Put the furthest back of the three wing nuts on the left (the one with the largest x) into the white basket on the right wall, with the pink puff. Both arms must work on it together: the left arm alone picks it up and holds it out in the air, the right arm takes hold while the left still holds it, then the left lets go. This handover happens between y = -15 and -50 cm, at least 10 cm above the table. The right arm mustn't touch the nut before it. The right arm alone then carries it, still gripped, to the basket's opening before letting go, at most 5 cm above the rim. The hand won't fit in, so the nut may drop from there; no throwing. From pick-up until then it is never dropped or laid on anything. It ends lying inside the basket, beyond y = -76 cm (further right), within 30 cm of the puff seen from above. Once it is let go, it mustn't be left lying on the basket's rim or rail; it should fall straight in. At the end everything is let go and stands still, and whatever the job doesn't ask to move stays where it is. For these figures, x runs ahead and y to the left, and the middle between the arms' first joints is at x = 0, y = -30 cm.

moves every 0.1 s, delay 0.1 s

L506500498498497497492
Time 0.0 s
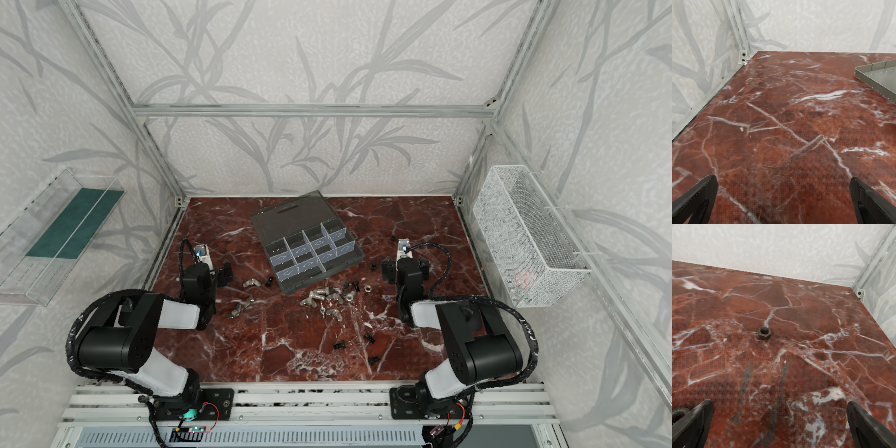C550 R556699380515541590598481492093 L398703376472540587596509527093

L512500497496493493492
L519499495494487489487
L523493496495483485491
L520493494493478484487
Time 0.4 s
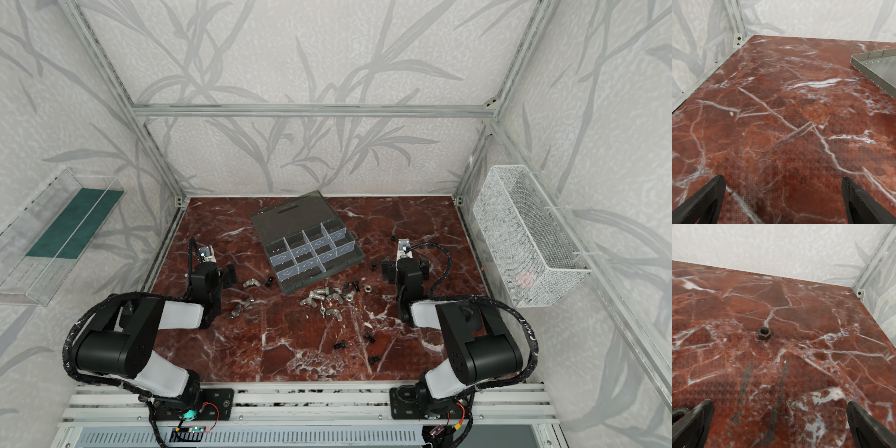C550 R556699380515541590598481492093 L404705375472547584595504530080

L516499489491476483492
L513503486489474483488
L512505484488474483491
L511506483487474483487
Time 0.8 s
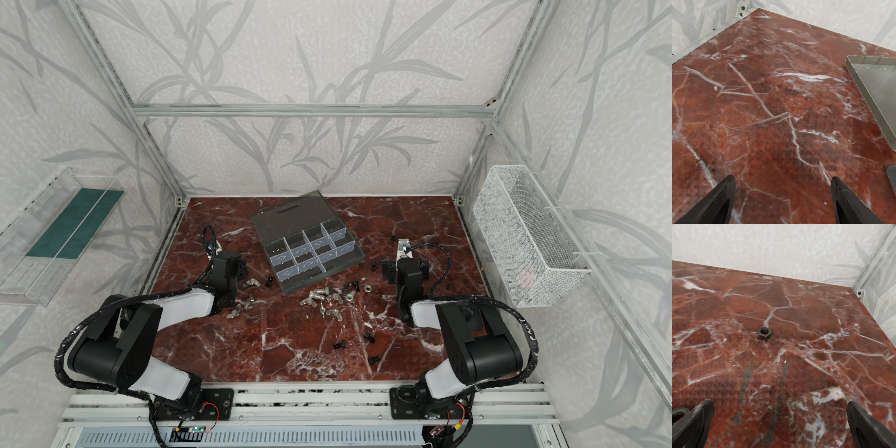C550 R556699380515541590598481492093 L413703375468558575588489546064

L511509482486475484492
L509513480485475485488
L509512480485476485491
L509511481485476485495
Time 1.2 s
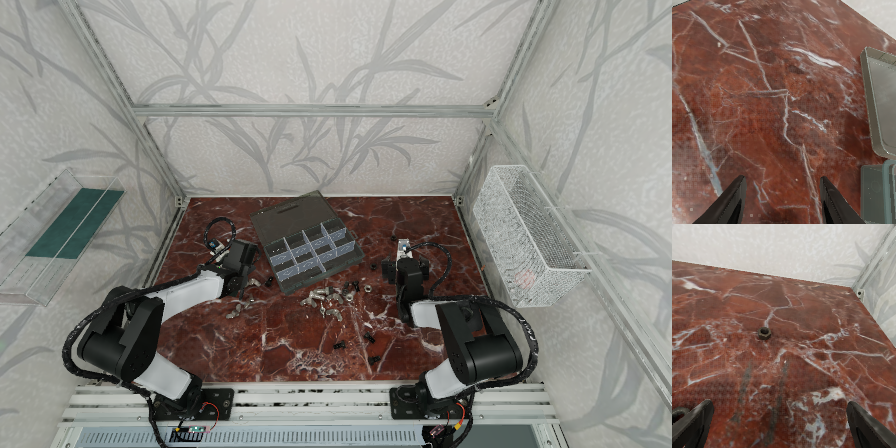C550 R556699380515541590598481492093 L419704373466571561573479565049

L511510481485477484500
L512511481485478483500
L512511480484479483500
L511511481484480483500
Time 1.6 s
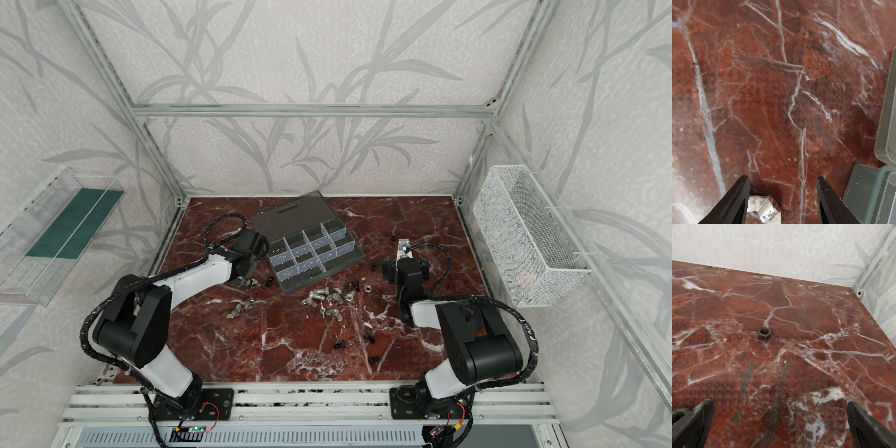C550 R556699380515541590598481492093 L424705372469583546553475581046

L510511482484480483500
L508511482484480483500
L506511483484479482500
L502508485487484488500
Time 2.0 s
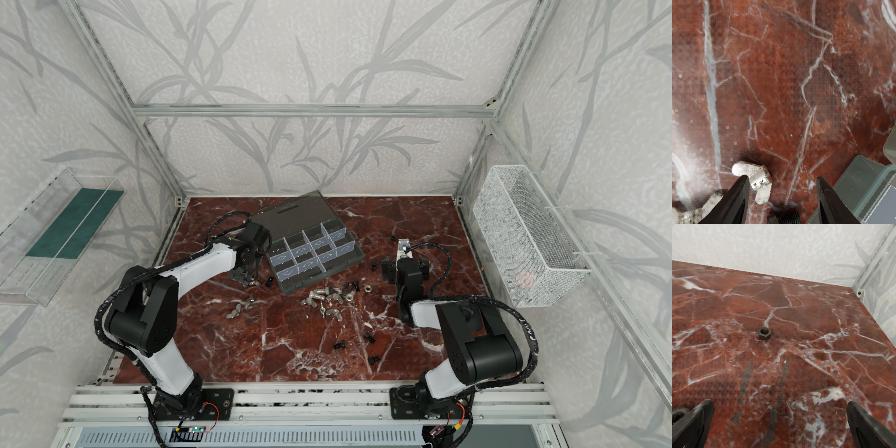C550 R556699380515541590598481492093 L428708370479592532533476591046

L503507485487485488500
L504507486487484486500
L504508488486482484500
L503509488485481483500
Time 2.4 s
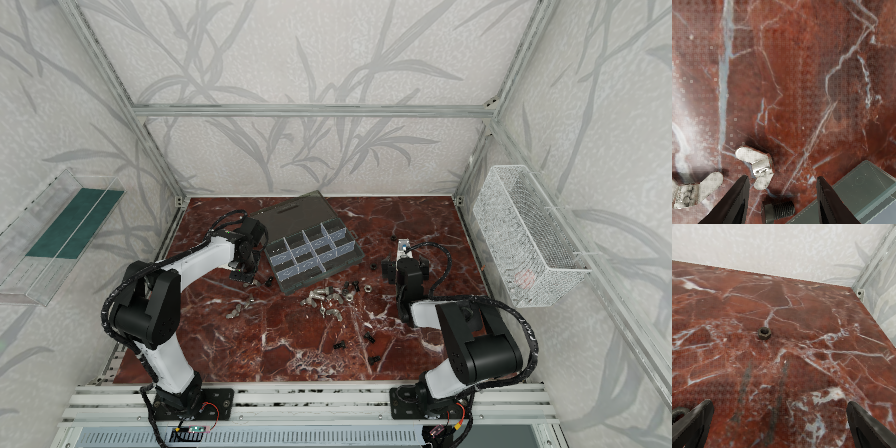C550 R556699380515541590598481492093 L430709369489597522515480597046

L503508487486484485500
L503507486487486487500
L502504487489491492500
L502502489491495495500
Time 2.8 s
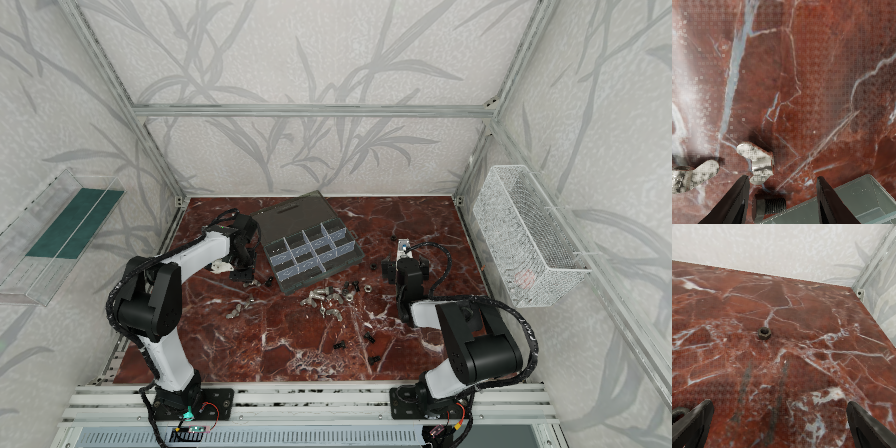C550 R556699380515541590598481492093 L431712369501599514497486599046

L501501490493497498500
L499501490494498499500
L498501491494498500500
L498501491494499501500
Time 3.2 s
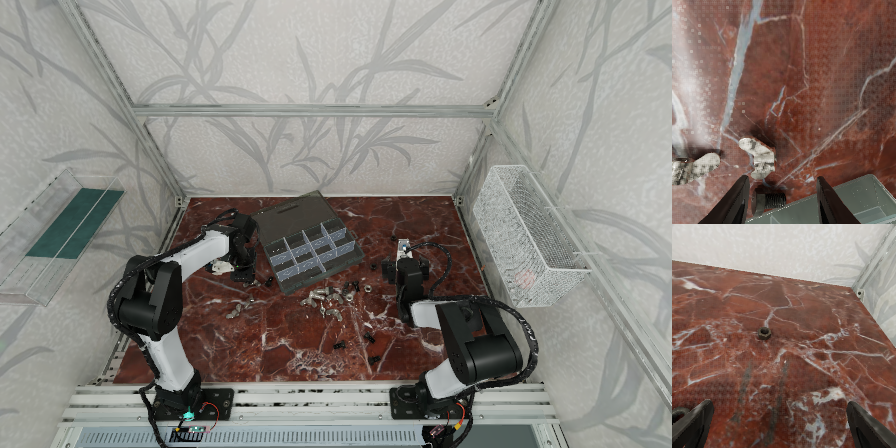C550 R556699380515541590598481492093 L432712368504599512494488599046

L497501491494499501500
L497501491494499501500
L497501491494499501500
L497501491494499501500
L497501491494499501500
L497501492495499501500
L498501493496499500500
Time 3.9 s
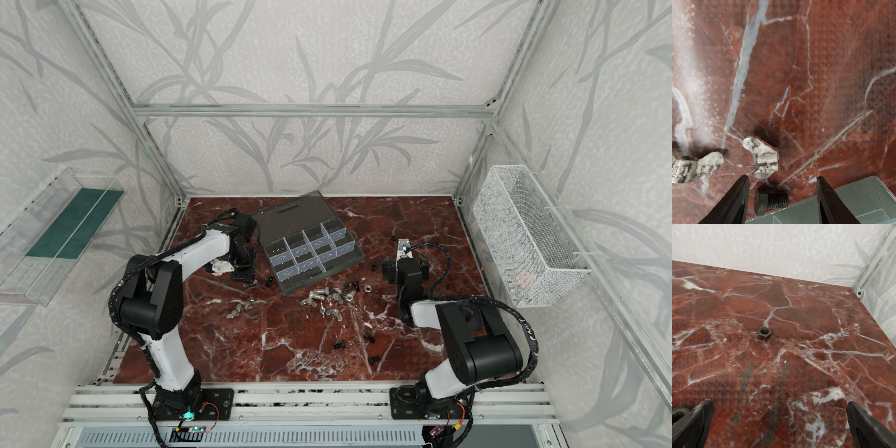C550 R556699380515541590598481492093 L431712367504599509494491599046

L499500495
L499500497
hold
hold
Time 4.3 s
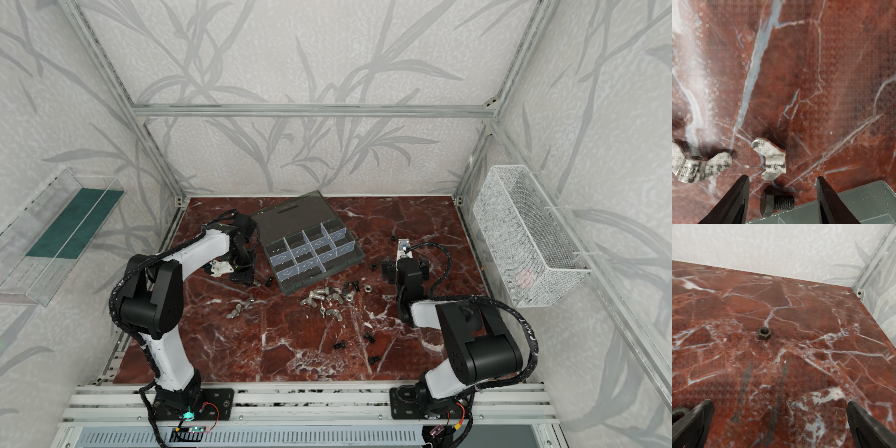C550 R556699380515541590598481492093 L431712366504600507493493600046

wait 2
L500506498497499501500
L500511498495498502500
L500516498494497502500
L500518497494497502500
L500515497496498501494
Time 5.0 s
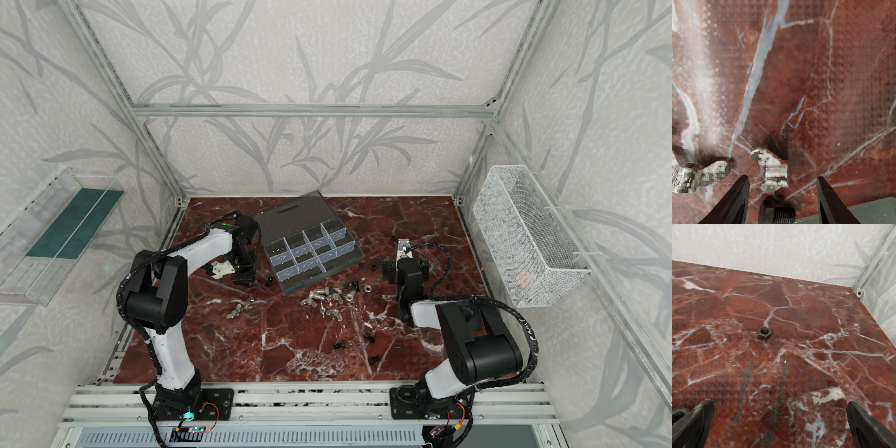C550 R556699380515541590598481492093 L431716366503600502491498600046

L500511498498499501494
L501506499500500501488
L501504500500500500491
L501504499500500500495
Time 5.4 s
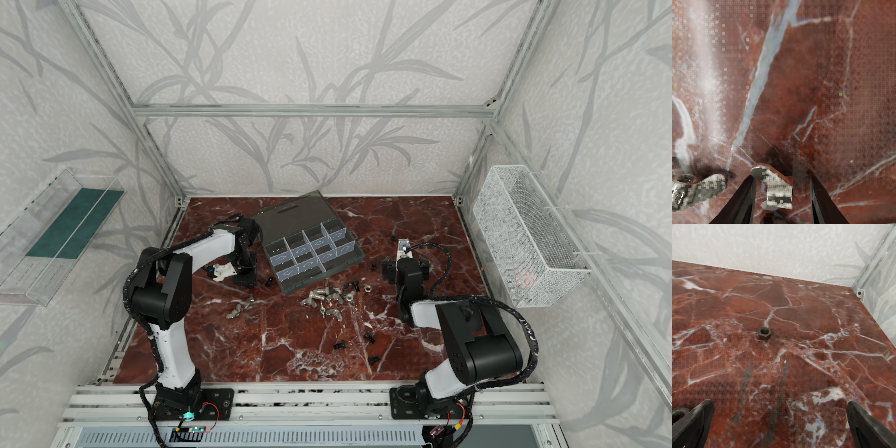C550 R556699380515541590598481492093 L431718365502600500490501599035

L501503499
L501503499
L501503499
L501503499500500501467
L501503499500500501467
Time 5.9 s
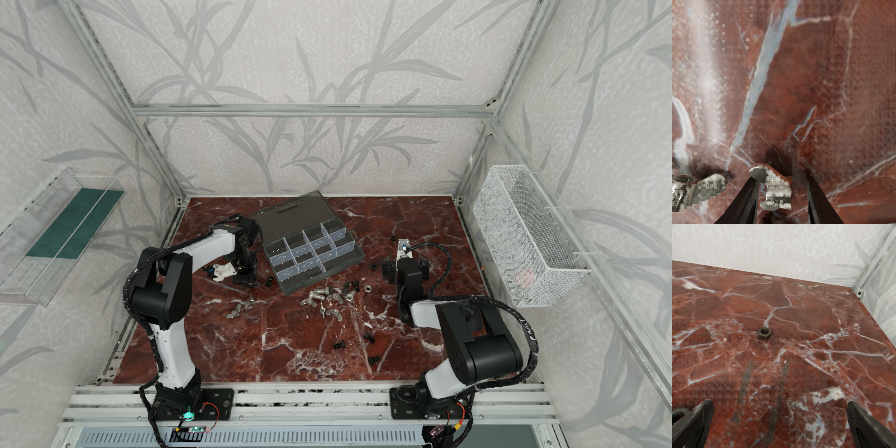C550 R556699380515541590598481492093 L431718366502600500490500599026

L500503499500501501482
L499503499500501501482
L500503499500501501482
R490497501502498503492 L502489502501502500490
R480493503504495507492 L505475504502503500490
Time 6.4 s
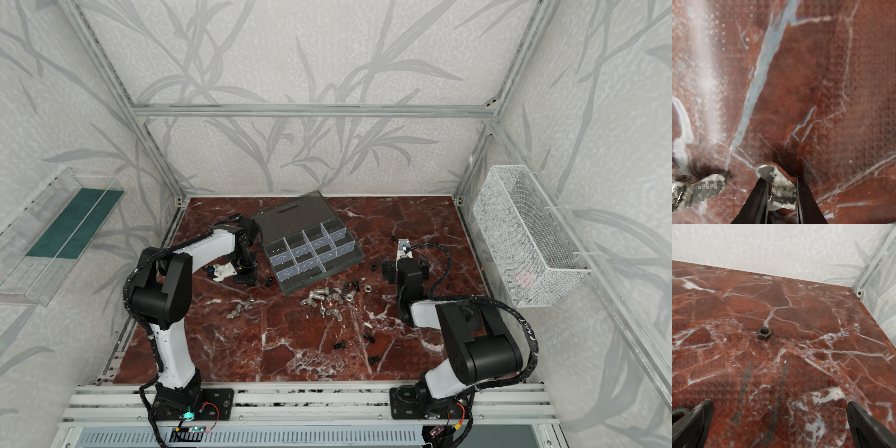C550 R556699380515541590598481492091 L431718366502600500489500599019

R471489503506493511487 L512463507506507498490
R464485504508491514491 L518456508509510496490
R464482505509491515495 L521455505510512495490
R461479504509490517491 L526455506513515494490
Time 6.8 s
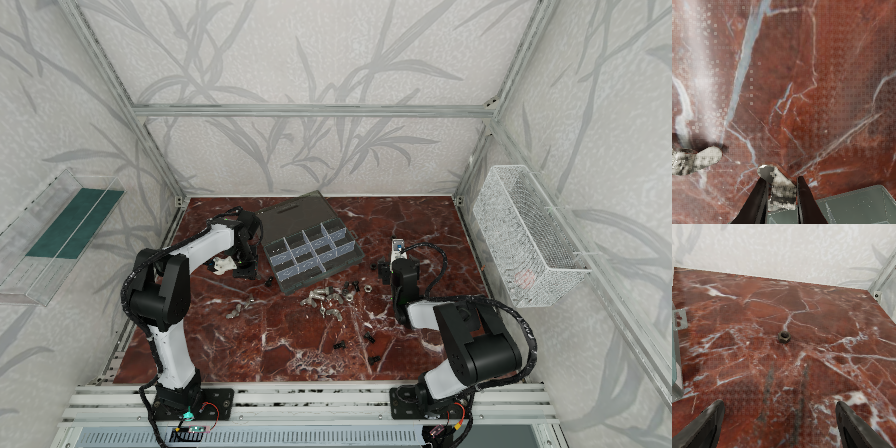C550 R547698380505539592599490499077 L434710369505600505494495600019

R457477503509489519491 L529457507516517494490
R463478503508491517495 L525466505514515495490
R461475502509490518491 L527468507516516494490
R459473501509490519491 L528470509517517493490
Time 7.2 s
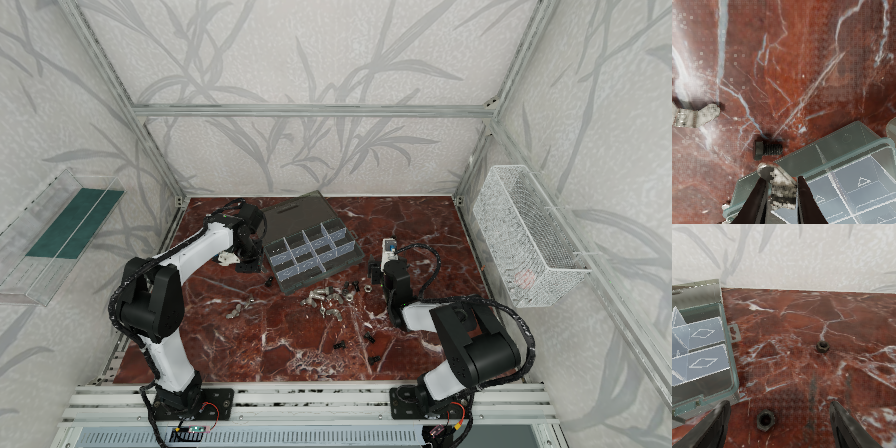C550 R537696379493535593600502507067 L440702369510599513505486599019

R464474501508491517500 L525474508516515494490
R462473499508490518492 L527473506517516494490
R460472498507489519492 L529473506518517494490
R464473498507490517495 L526475505517515494490
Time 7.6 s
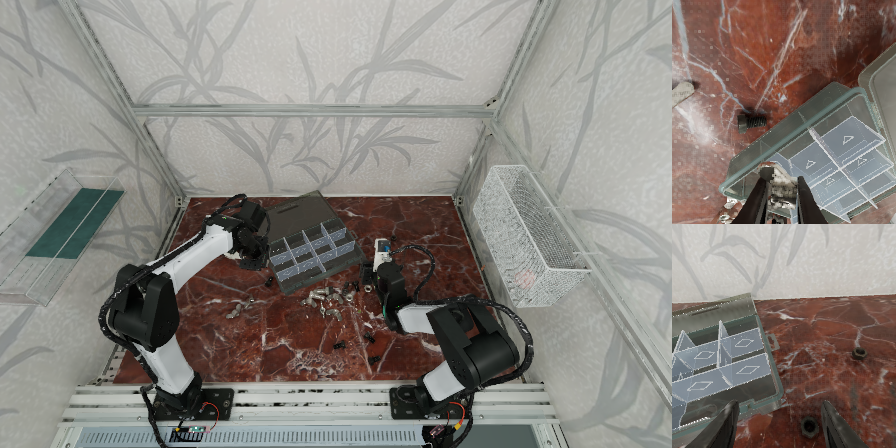C550 R527692378480530593597515516055 L447696371517596523517474595019

R461471496506489518491 L529472506519516493490
R459469495506488519491 L530470506521516493490
R463471495506489517495 L527472506519515494490
R462468494506488518491 L530469506520515493490
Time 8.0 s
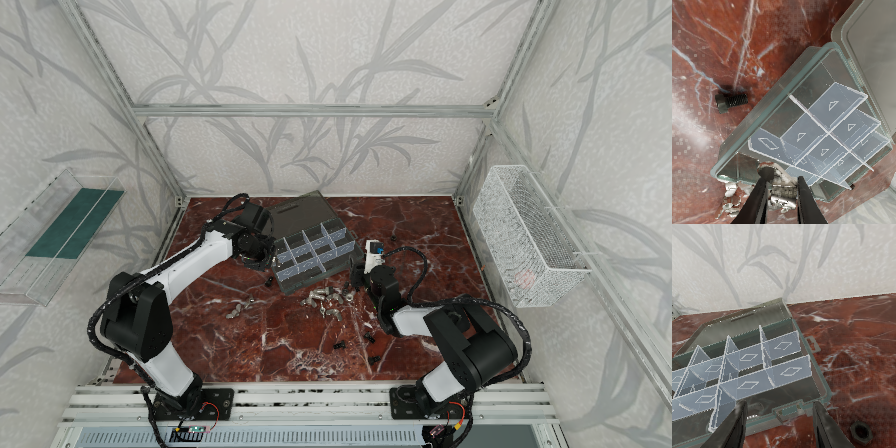C550 R516689375466525591592528527044 L454692371525592531527462589019

R460467492505487520491 L531467506522516492490
R463469492505489518495 L528471505520515493490
R461468489504487518492 L530467503522516492490
R461468487503487519492 L531464504523516492490
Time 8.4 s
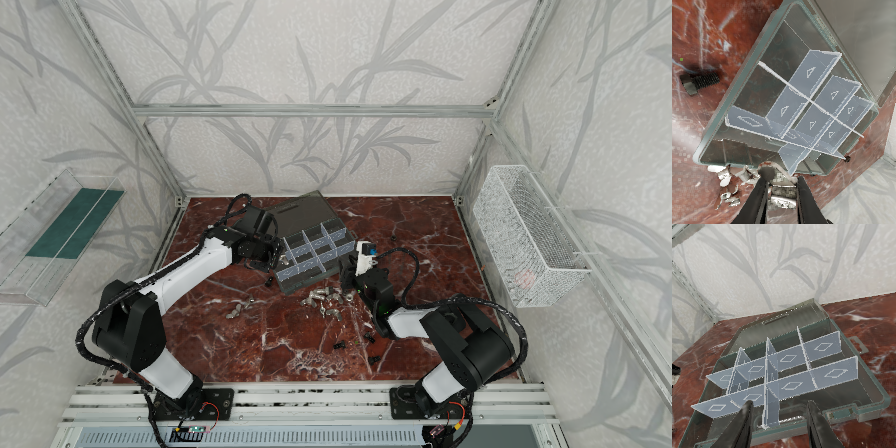C550 R506685371453519586584540537034 L460688371533586538536451579019

R466469489503488517495 L528466503521514493490
R467470489503488516500 L528464503521514492490
R471473490503490515500 L525466503521512492490
R472474490502490514500 L522468501520512493490
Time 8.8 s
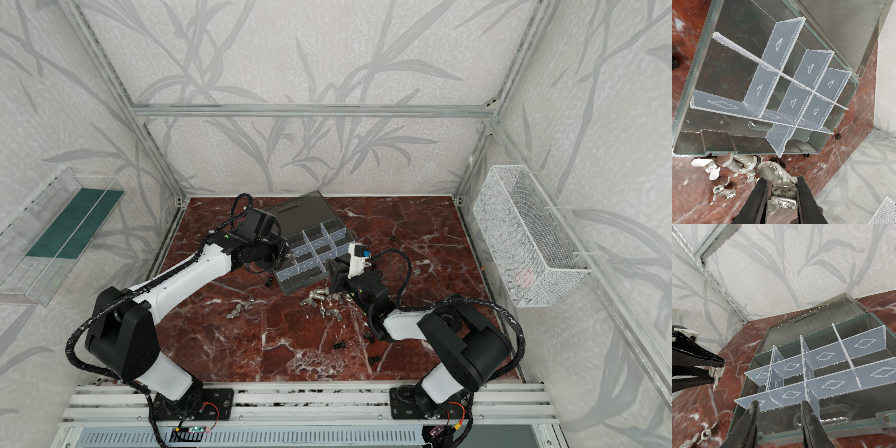C550 R497682367443514581574550544028 L467684370541580544542440569019

R475475491502491513500 L521468501519511493490
R479474493503492512500 L519468503518509493490
R481476495503494510500 L517470503516508494490
R483478495503494509500 L515471502515507494490
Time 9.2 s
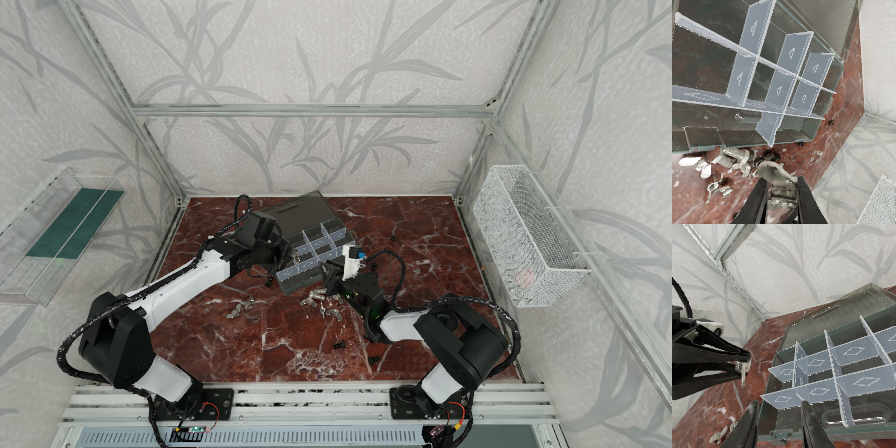C550 R491680363436511576567556548028 L470681369547575547545434560019

R484479496503495508500 L515472502515507494490
R486480497503495508500 L514472501514507494490
R486480497503495508500 L514472501514507494490
R486480497503495508500 L513472501514506495490
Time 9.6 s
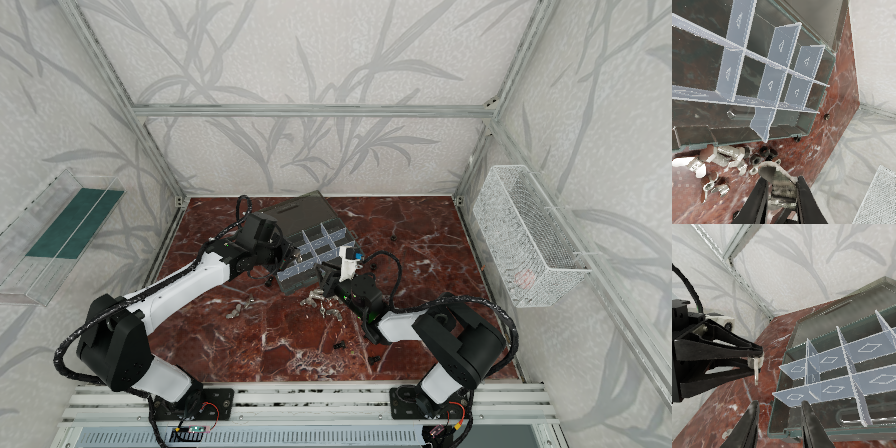C550 R488680362433510574563559550028 L472680369550572548546431556019

R488480498503496507500 L512474501513505495490
R490480499504497506500 L510475502512504495490
R492480501504498506500 L508476503511504495490
R493480501504498505500 L507477503511503495490
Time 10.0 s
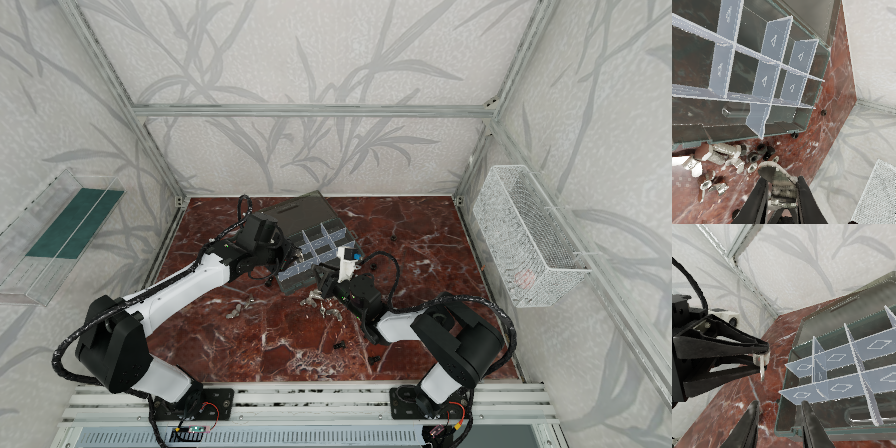C550 R486680361431509572561561551028 L473679368551571549547429553019

R493480501504498505500 L507477503511503495490
R493481501504498505500 L507477503511503496490
R493481501504498505500 L507476504511503496490
R493481501504498505500 L507476504511503495490
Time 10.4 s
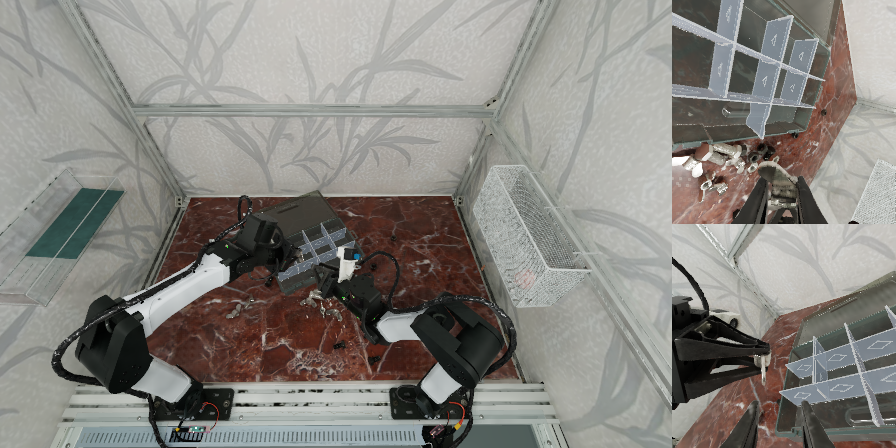C550 R486679361431509572561561551028 L473679368551571549547429553019

R493481501504498505500 L507476504511503495490
R493481501504498505500 L507476504511503495490
R495484501504498504500 L507476503511503496490
R497489500503499503500 L507476503511503496490
R499494500 L507478503510503496490
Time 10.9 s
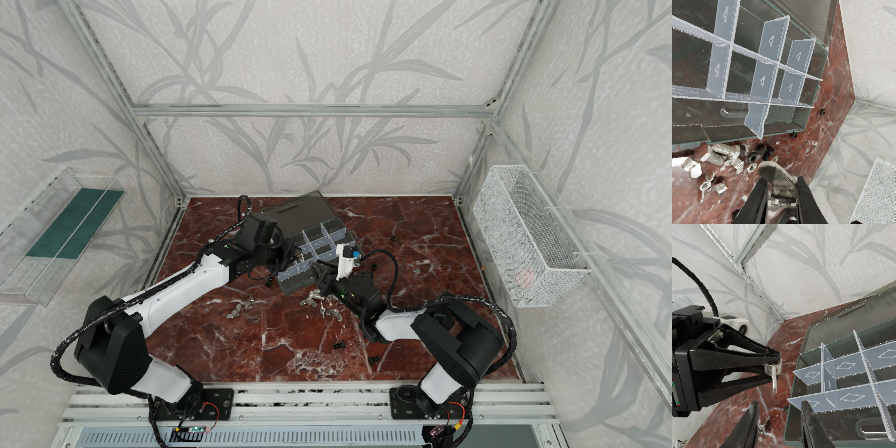C550 R485676361430505571558562553028 L473678368552570550547428552019

R499497500 L507482504508502496490
R500498500 L506484503507502497490
L506484503507502497490
L506484503507502496490
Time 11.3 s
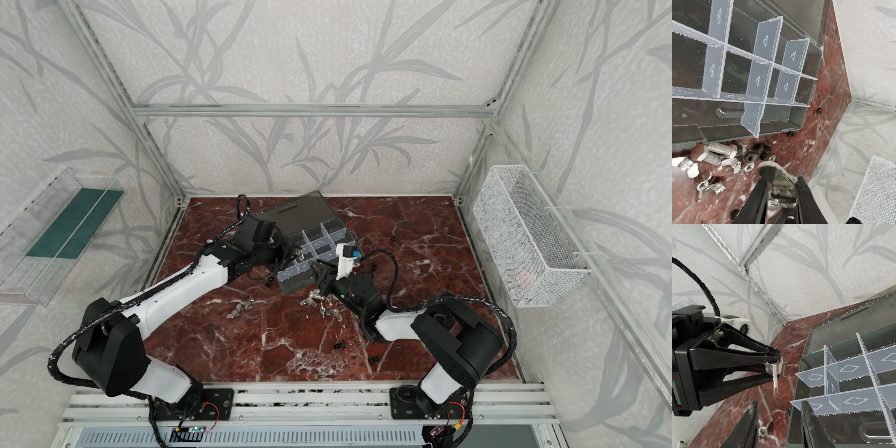C550 R485675361430503571557562554028 L474677368552569550547427550019

L506485503507502497490
L506484503507502497490
L506484503507502497490
L506485503507502497490
L506485503507502497490
L506484503507502497490
L506484503507502497490
L506484503507502497490
R493505502499499499500 L503491502504501498490
R487508503498497499500 L501496501502500499490
R486508503498497499500 L501498501501500499490
